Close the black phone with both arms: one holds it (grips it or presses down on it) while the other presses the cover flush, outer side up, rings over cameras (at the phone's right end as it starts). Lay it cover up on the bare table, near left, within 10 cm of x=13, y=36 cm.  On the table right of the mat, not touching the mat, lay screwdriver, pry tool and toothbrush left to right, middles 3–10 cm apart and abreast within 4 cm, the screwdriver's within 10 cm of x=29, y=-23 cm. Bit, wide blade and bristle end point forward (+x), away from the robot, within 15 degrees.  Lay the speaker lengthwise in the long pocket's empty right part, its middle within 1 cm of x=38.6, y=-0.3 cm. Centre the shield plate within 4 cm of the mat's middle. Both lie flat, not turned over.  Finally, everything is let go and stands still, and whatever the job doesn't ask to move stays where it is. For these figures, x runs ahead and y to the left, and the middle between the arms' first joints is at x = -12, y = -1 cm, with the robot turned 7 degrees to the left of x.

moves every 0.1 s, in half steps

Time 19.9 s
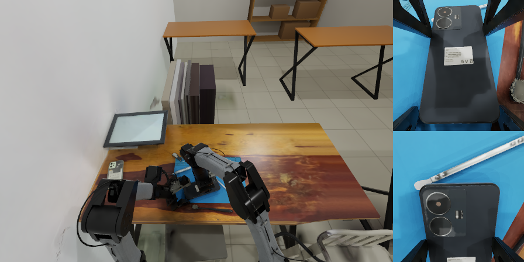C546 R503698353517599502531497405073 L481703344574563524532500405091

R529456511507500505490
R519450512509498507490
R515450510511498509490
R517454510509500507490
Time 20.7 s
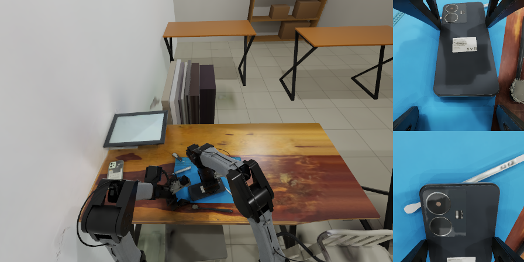C546 R510701352518598499530494405073 L481703344574563524532500405091

R499458510511498507490
R499456510511498507490
R499456512511498507490
R499454512511498507490
R499454512511498507490
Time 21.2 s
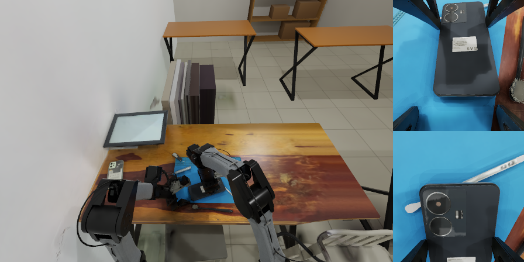C546 R510700352517598500530495405073 L481703344574563524532500405091

R499458510509498507490
R501472508507500505490
R500488504
hold
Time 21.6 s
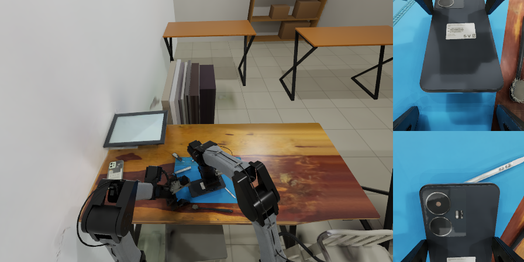C546 R510695354515599504530500405073 L481703344574563524532500405091

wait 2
R479502494
R461502490
R461502494
R455510495
